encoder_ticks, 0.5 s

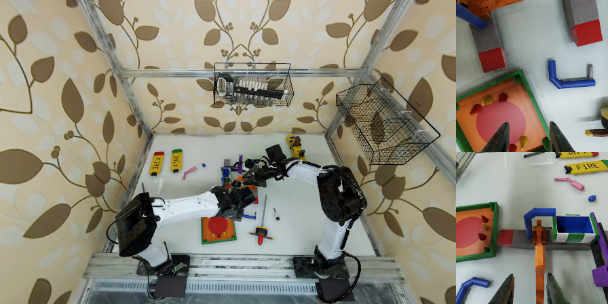R joints 22 108 68 -20 -52 -51, 333 -24 115, -3 85 -53, 100 0 -6, 30. L joints -62 91 62 -48 -14 -46, 192 37 97, 32 -8 -94, -26 -96 -1, 37. Camera -124 31 871, 64 3 -77, 2 -100 -2
2298,3282,2823,1820,1452,1470,30,1348,3086,2749,1506,1886,1529,37

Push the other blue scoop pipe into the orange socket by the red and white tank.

2204,3226,2846,1646,1397,1313,30,1364,3221,2825,1586,1892,1545,37
